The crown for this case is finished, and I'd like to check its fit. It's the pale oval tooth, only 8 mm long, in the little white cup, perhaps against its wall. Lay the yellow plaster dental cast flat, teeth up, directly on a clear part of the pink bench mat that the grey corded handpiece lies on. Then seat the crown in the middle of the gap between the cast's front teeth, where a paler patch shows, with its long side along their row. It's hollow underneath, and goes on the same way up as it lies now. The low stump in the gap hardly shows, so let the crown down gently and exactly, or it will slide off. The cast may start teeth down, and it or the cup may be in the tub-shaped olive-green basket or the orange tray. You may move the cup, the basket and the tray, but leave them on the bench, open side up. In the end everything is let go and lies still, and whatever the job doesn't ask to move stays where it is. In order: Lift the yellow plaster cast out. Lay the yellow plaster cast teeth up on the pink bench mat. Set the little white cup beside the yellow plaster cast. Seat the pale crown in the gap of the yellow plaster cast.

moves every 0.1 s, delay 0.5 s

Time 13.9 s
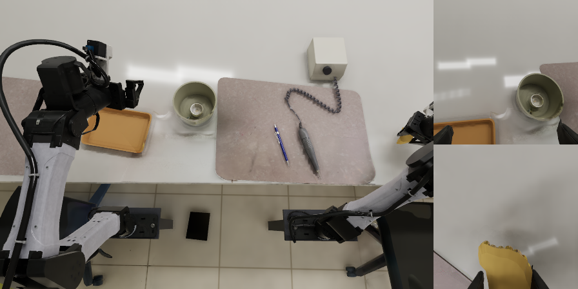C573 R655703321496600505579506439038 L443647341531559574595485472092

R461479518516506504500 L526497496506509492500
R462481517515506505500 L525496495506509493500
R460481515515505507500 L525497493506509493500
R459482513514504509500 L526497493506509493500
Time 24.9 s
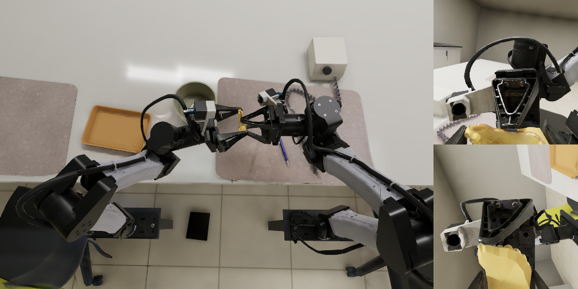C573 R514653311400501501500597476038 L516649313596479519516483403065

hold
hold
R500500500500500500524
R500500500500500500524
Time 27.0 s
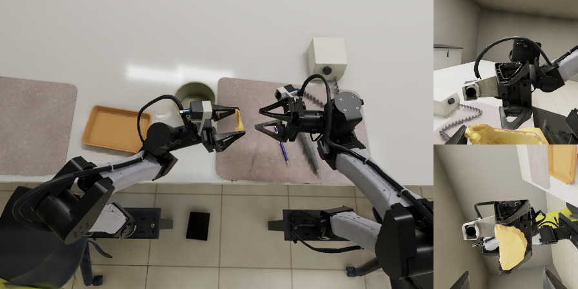C573 R528652314400503507500596472061 L514650313596482521517482403065

R527491524518520487500 L514524513493494516500
R529491523518520484500 L512528512493494518500
R530491522518519482500 L512531512493494519500
R531491521518518480500 L511533510493495520500
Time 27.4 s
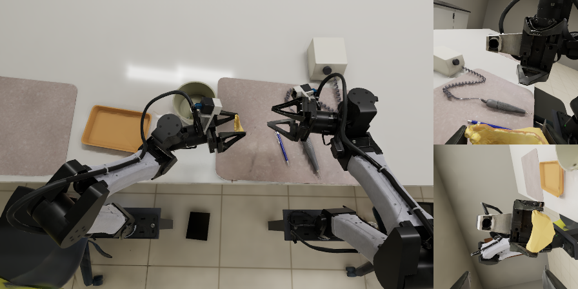C573 R536650319403508523504598483061 L518665317596511526528464411065

R532492520517517480500 L510532508494496521500
R533493518516515478500 L507529506495497521500
R534494515513514477500 L506526504495498521500
R535494512512512475500 L504526503496498522500
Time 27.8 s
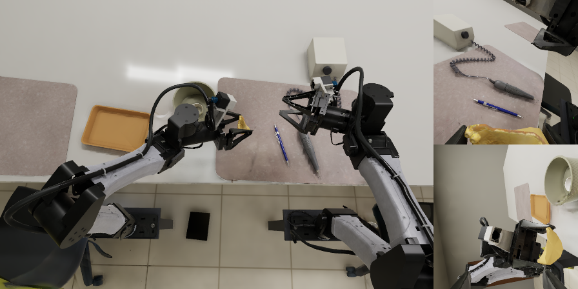C573 R543649324410518540515598490061 L521672319591531527538460417065

R536495511512511474500 L504526502496499522500
R536496510511510473500 L502526501496500523500
R536498509509510473500 L500526500496501523500
R537499507506508473500 L499526498497502523500
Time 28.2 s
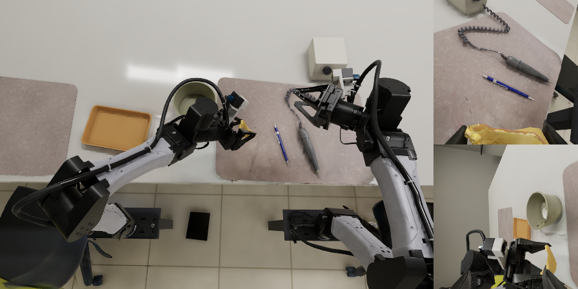C573 R552647328422531554534594495061 L522681319580555524550461422065

R537500504504507472500 L497526497498503523500
R537500502502505472500 L496527496497504523500
R537500500501503472500 L495527496497504524500
R538499500500502471500 L493527495497505524500
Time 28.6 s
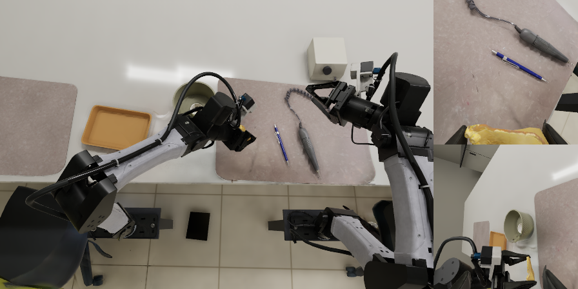C573 R561645330437545563556583497061 L522687318563575518559468426065

R538500499500502471500 L492527494498507524500
R538500496499500472500 L490528494498507524500
R537500493496499473500 L490528493498508524500
R536499491494498473500 L489529493497508523500
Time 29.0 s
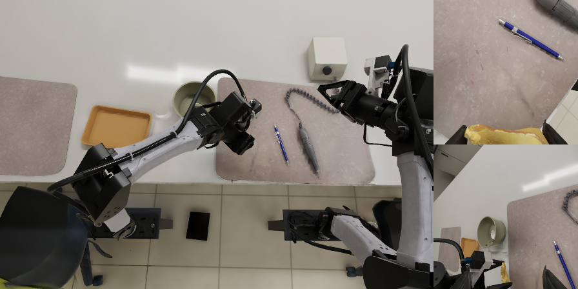C573 R570643329453560565575565493061 L520693315543590510563478426065

R535499490493497474500 L489530494497508522500
R533499490494497476500 L492532497499506516500
R530499492495497479500 L495532499500505511500
R525500492495497483500 L496529499500504508500
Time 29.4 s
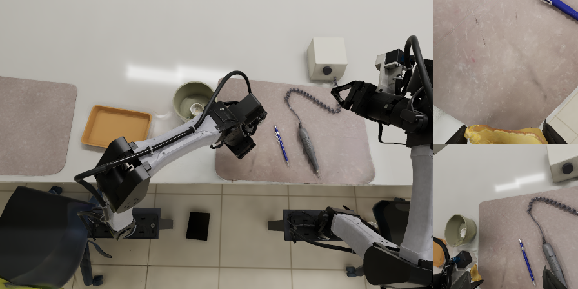C573 R580642326473575561591540492061 L516699311517599502562491422065

R521501494495498487500 L496526499500503506500
R517502495496499490500 L496526498500502506500
R515502495496500491500 L495526496499502506500
R514502494496501492500 L493529495499502507500
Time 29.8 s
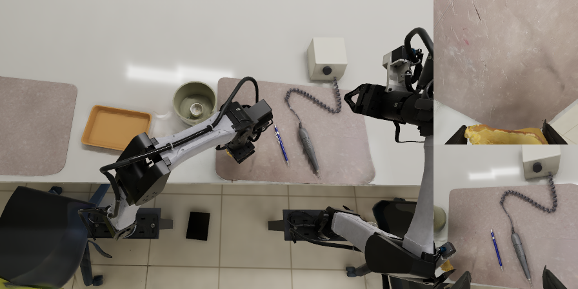C573 R587641323486583555598520494061 L514705309504600500559498419065

R514501494496501493500 L492531494498502507500
R513502494496501493500 L491531494498502507500
R511502496497501495500 L491529493498502507500
R509503497498502496500 L491525493498502507500
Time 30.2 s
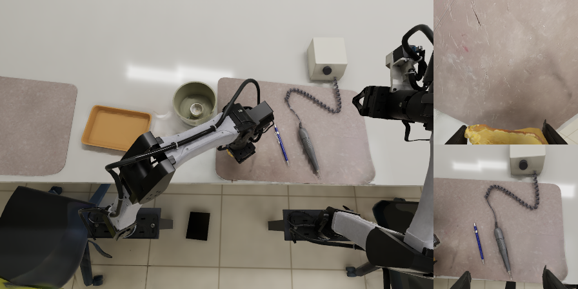C573 R591640321494586551600509497061 L515707311504600501559499419065

R507503497498502498500 L491523493498502506500
R506503497 L491522494498502506500
R505503497 L491521493498502506500
R505503497 L491520494498502506500
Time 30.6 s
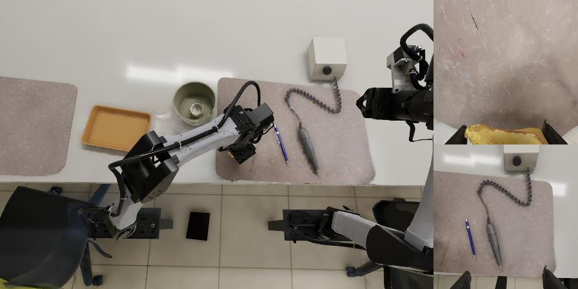C573 R593640320499587548600502499061 L515710311504600502558499419065

R504502498 L493517495498501505500
R503502499 L496510497499501504500
R501502499 L498504499
R501501500
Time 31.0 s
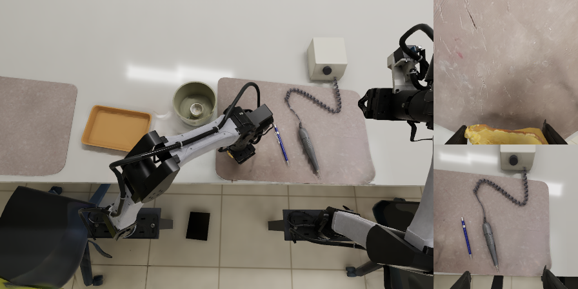C573 R593640320500588548600501499061 L514711310503600501558499419065

hold
hold
L500501500
L500503500
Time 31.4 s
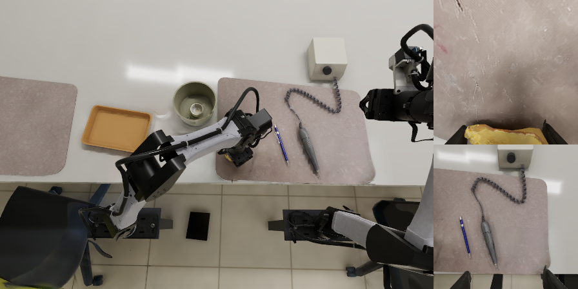C573 R594640320501588547600501497061 L513716309498600500557501418065

L500505500
L500507500
L500509500
L500509500
L500500500
hold
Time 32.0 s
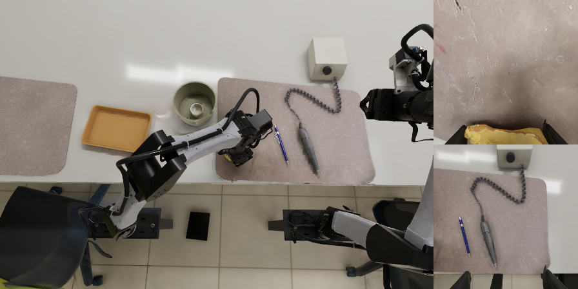C573 R595640320501588547600501497061 L513716309498600500557501418065

L500499500
L500498500
L500497501
L500496501
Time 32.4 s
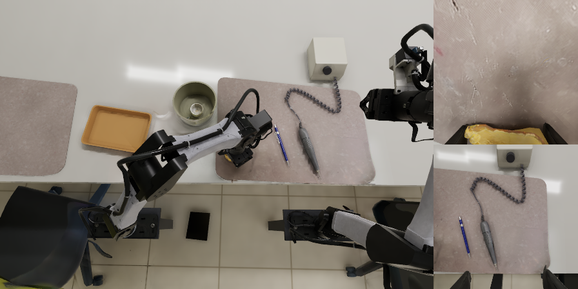C573 R595640320501588547600501497061 L513717309498600500557501418065

L501495502
L501494502
L501495502
L501495502501500499520
L501495502501500499520
L502495499499500499511
L505496495497500498500
L506496496498500497500
L506497496498500497500
L506496496498500497500
L506496496498500497500
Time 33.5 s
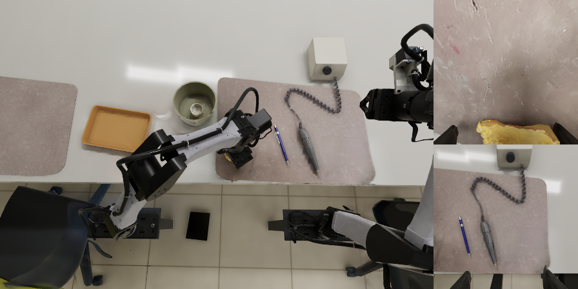C573 R595640320501588547600501497061 L511716311496600503557505418083

L507489498500500496500
L505482504503500495500
L502481506503499496500
L500480506503499497500
L500478506504499497500
L501475508505499496500
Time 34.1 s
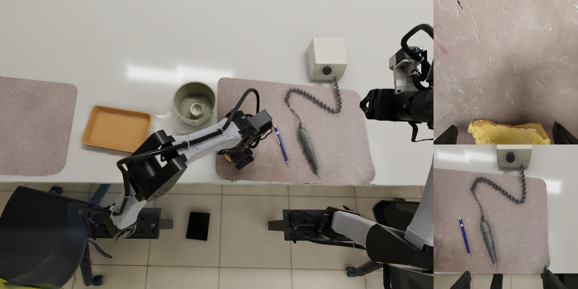C573 R595640320501588547600501497061 L513716309498600500556501417083

L502469509506499495500
L502465509507499494500
L500461512505500496500
L497460514503501499500
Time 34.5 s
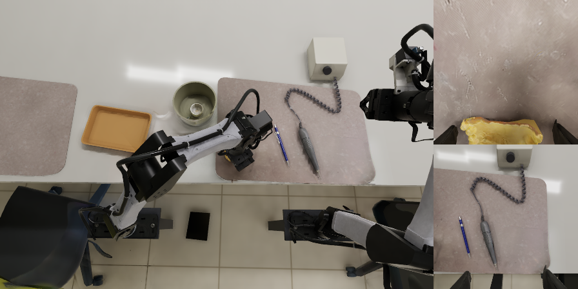C573 R595640320501588547600501497061 L512715308497600498556500417083

L490463525503503498495
L482469535503505497495
L477476536503504498500
L475477538503506497500
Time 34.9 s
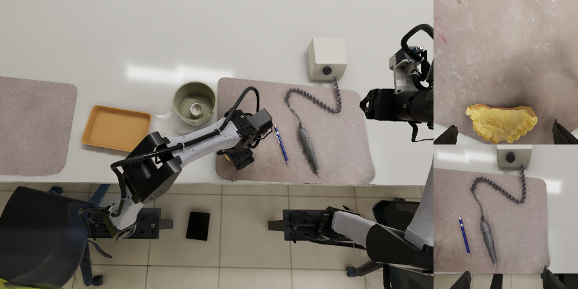C573 R595640320501588547600501497061 L512710307498600499556500417083

L475477537503508496500
L473478538503509496500
L471478540504509495494
L470478539504510496494
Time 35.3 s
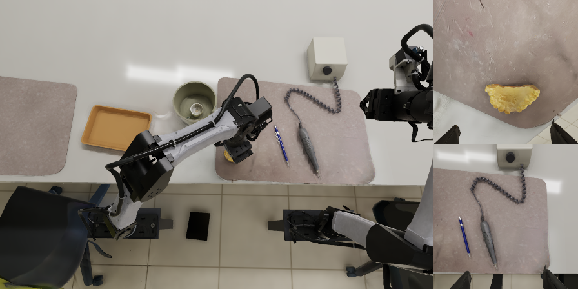C573 R595640320501588547600501497061 L508702314498600497554499416079

L471478537503510496500
L471479538503510496500
L470483539502510496500
L470489537501510498500
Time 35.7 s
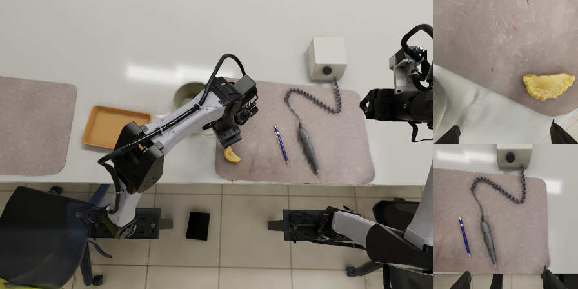C573 R595640320501588547600501497061 L501698324501600496548496412076

L470494536500510499500
L472495533501509499500
L475495530501508498500
L478496525501507498500
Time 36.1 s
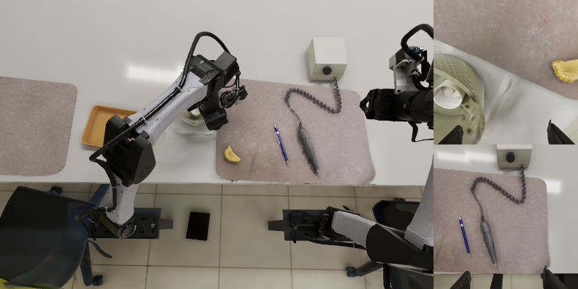C573 R595640320501588547600501497061 L493690335506600498541496409074

L482502522501506499500
L485507518501505499500
L486509515500504500500
L486508513
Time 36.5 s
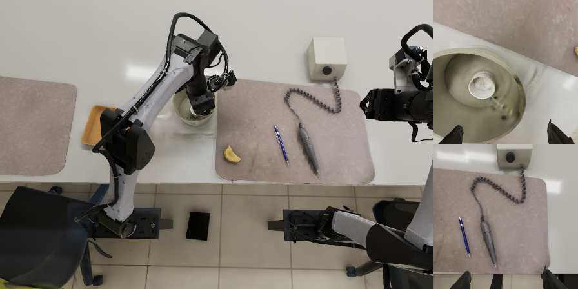C573 R595640320501588547600501497061 L485687345507600496533494406074

L489508511
L491509508
L492511506
L492514505
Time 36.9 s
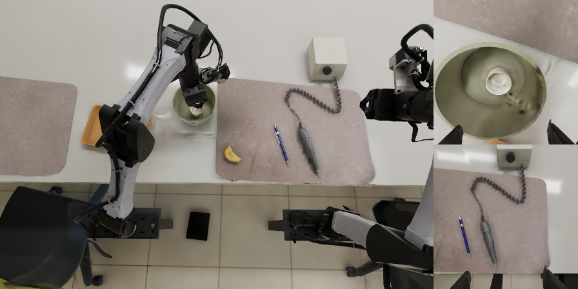C573 R595640320501588547600501497061 L482687349509599496527494404074

L491514503
L491510502
L491506503
L492505504
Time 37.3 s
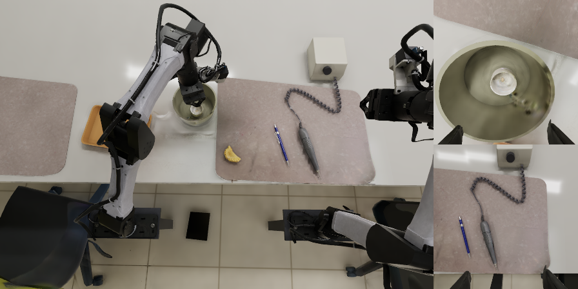C573 R595640320501588547600501497061 L481688351510599496526494404074

L492505504
L492503503
L494502502
L496501501
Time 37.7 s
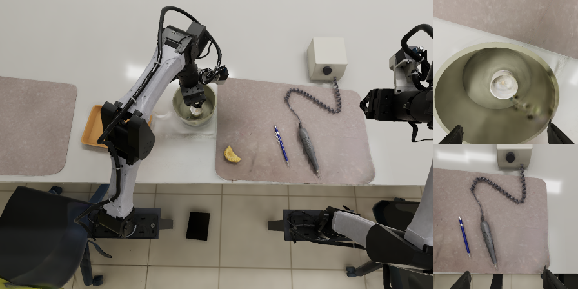C573 R595640320501588547600501497061 L481691351509599495526493404074

hold
L499499500
L499497501
L499497501
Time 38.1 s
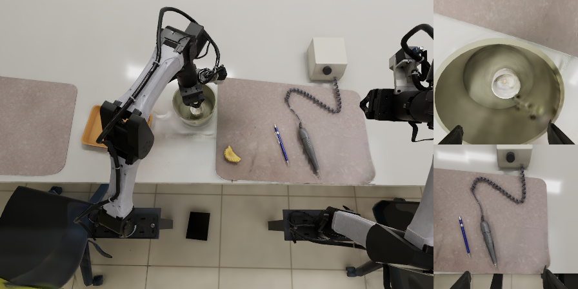C573 R595640320501588547600501497061 L480692351509599495527493404074

L499497501
L499497501
L499497501
L500497501
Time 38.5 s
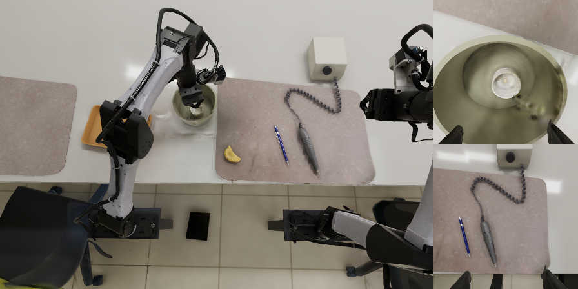C573 R595640320501588547600501497061 L479693351509599495527492404074

L500497501
L500497501
L500497501
L500497501
L500497501
L500497501
L500497501
L500498501
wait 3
L501506499500500500491
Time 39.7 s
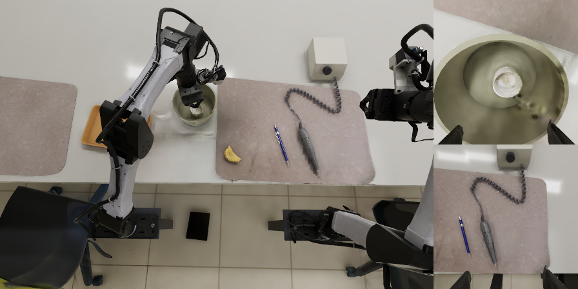C573 R595640320501588547600501497061 L479692352508600495527493404074

L502512498500500500491
L502522496499500500492
L502528492498500500495
L502530491497500500495
L503529490497500500500
L503520491
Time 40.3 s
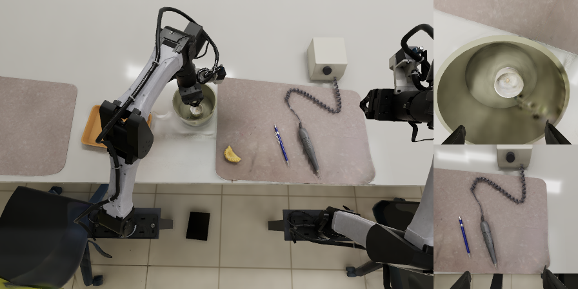C573 R595640320501588547600501497061 L480694353509600497527495404064

L504517490
L505516492
L504516491
L504515491
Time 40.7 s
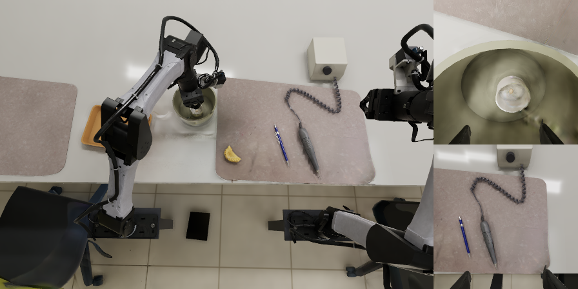C573 R595640320501588547600501497061 L480703352509600496527494404059

L504514491
L504513492
L504512491
L505513491
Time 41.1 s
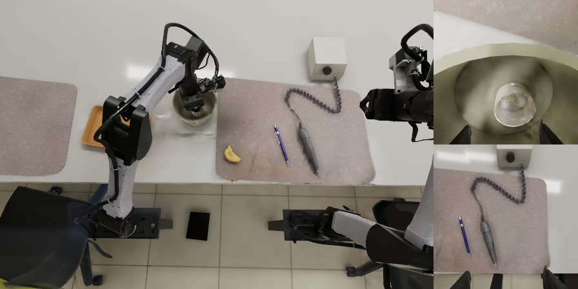C573 R595640320501588547600501497061 L479707352509600496527494404059

L505513491
L505513491
L505511490497499500500
L505510490497499500500
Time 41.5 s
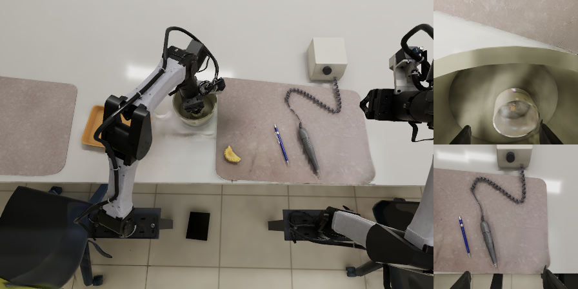C573 R595640320501588547600501497061 L479710352509600497527494404059

L505509490497499500500
L505509490497499500500
L505509491497499500500
L505509491497500500500
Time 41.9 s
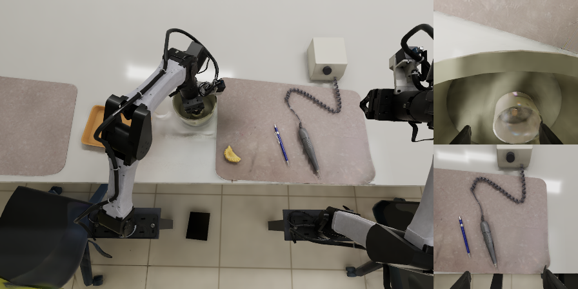C573 R595640320501588547600501497061 L479711352509600497527495404059

L505509491497500500500
L505508492497500500500
L503508493497500500500
L502508495
L502508496
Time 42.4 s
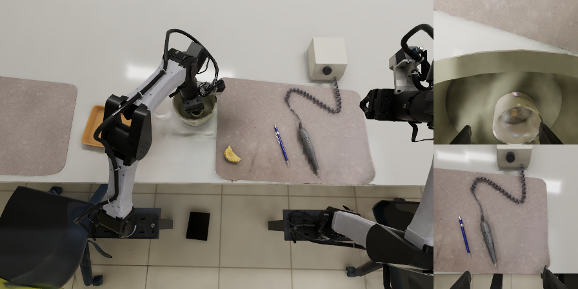C573 R595640320501588547600501497061 L479711352509600497528495404059

L501508496
L501508496
L501507497
L501507497
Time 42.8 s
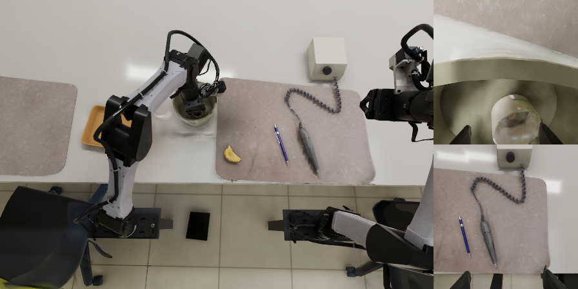C573 R595640320501588547600501497061 L480711351509600497528494404059

L500507498
L500507498
L499506499
L499504501
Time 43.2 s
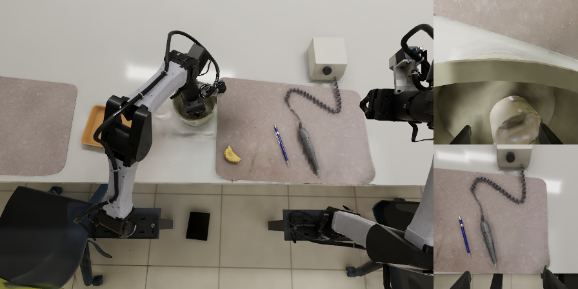C573 R595640320501588547600501497061 L481711350510599496528494404059

L499504502
L499504502
L499502502
L500499502
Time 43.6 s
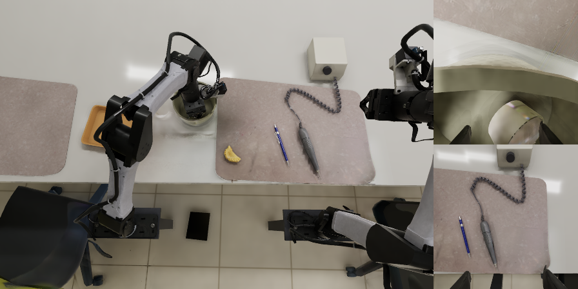C573 R595640320501588547600501497061 L481712349510599495527493404059

L500497503
L500497503
L498497505
L497497507502499499500
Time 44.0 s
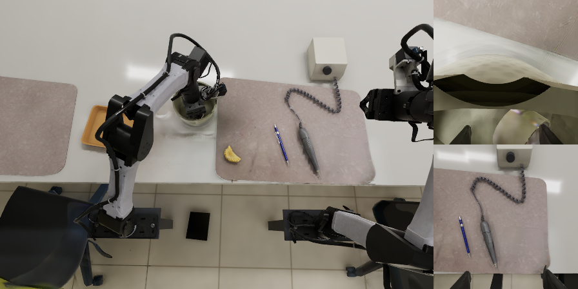C573 R595640319501588547600501497062 L481714349509599494527492404059

L498498506
L498498506
L498498506
L498498507502499499500
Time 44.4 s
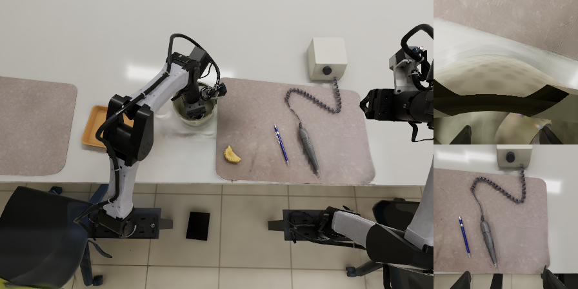C573 R595640319501588547600501497062 L481713349509599494527492404059

L497498507
L496499507502499499500
L496498507
L496498507502499499500
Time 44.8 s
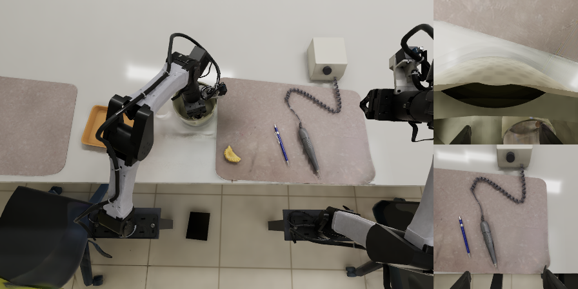C573 R595640319501588547600501497062 L481713350510599495527493404059

L497498506
L497498506502499499500
L497498506
L497498506
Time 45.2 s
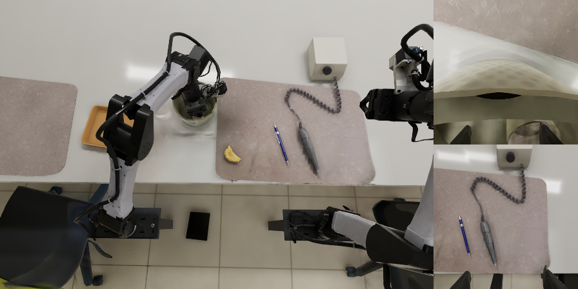C573 R595640319501588547600501497062 L481713351510599496528494404059

L497498506502499499500
L497498506
L497498505
L496498503
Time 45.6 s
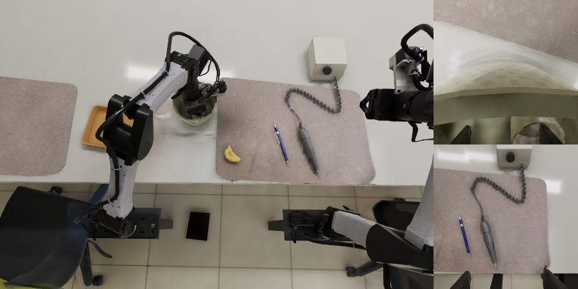C573 R595640319501588547600501497062 L481713352511599498528495404059

L496498503
L496498503
L497499502
L499499502
